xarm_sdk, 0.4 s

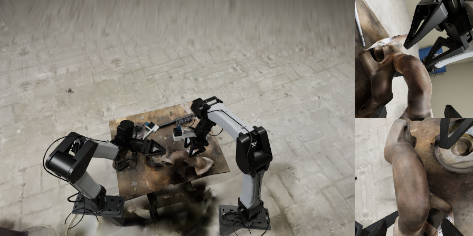R 225 -58 142, -44 40 -80, 89 30 -34, 63. L 214 53 138, -10 -99 -14, -31 -10 95, 65. Camera -190 -24 977, 57 3 -82, 7 -100 2
right.set_servo_cartesian([225.0, -58.2, 141.7, -157.2, -29.3, 97.2])
right.set_gripper_position(564)
left.set_servo_cartesian([213.5, 53.3, 137.5, 98.2, -17.0, -8.5])
left.set_gripper_position(583)

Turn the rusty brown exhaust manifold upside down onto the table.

right.set_servo_cartesian([210.0, -65.2, 177.8, -174.8, -26.0, 109.6])
right.set_gripper_position(568)
left.set_servo_cartesian([225.5, 84.5, 155.7, 100.5, -39.6, -6.5])
